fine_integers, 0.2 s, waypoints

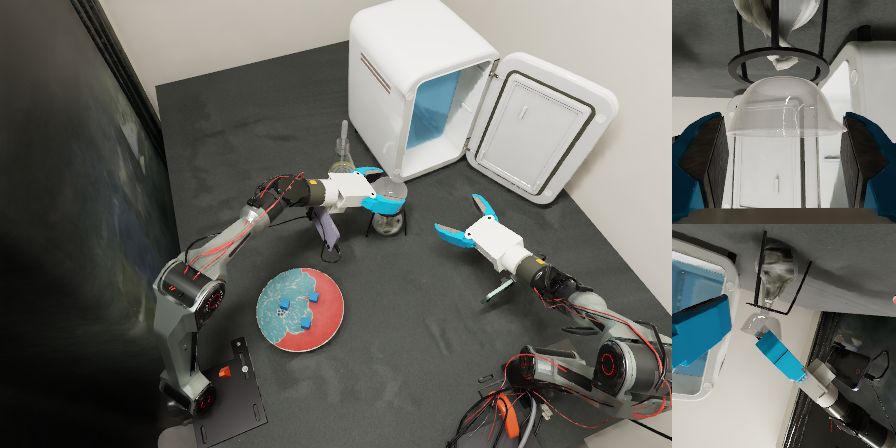R 361 -255 149, 85 44 -30, -51 82 -26, 103. L 428 -91 171, 37 -78 -51, 91 42 0, 88. Camera -173 50 962, 54 -1 -84, -4 -100 -2
36114,-25495,14876,-6891,17478,1386,10312,42750,-9093,17076,11702,18363,-6648,8802

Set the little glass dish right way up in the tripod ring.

36115,-25496,14876,-6886,17483,1369,10432,42440,-9477,15712,11836,18359,-6533,7744
